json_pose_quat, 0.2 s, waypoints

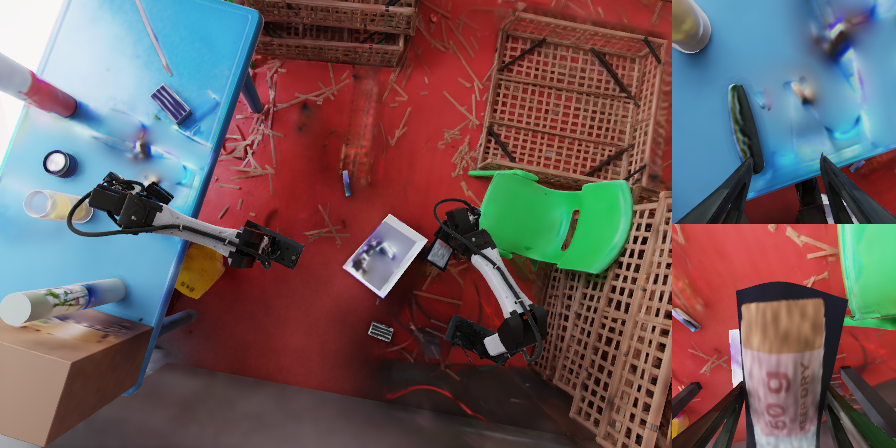R 285 -142 327, 12 0 -99, -16 -99 -2, 74. L -3 698 570, 8 40 -91, 97 -26 -3, 65. Camera 91 190 1558, 6 3 -100, 41 -91 0
{"right": {"position": [0.285, -0.142, 0.327], "rotation": [0.007, -0.995, 0.081, -0.061], "gripper": 0.074}, "left": {"position": [-0.003, 0.698, 0.570], "rotation": [0.136, -0.778, -0.594, -0.156], "gripper": 0.065}}

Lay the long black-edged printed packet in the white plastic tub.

{"right": {"position": [0.261, -0.115, 0.318], "rotation": [0.000, -0.991, 0.106, -0.077], "gripper": 0.034}, "left": {"position": [-0.038, 0.721, 0.571], "rotation": [0.141, -0.739, -0.642, -0.149], "gripper": 0.064}}
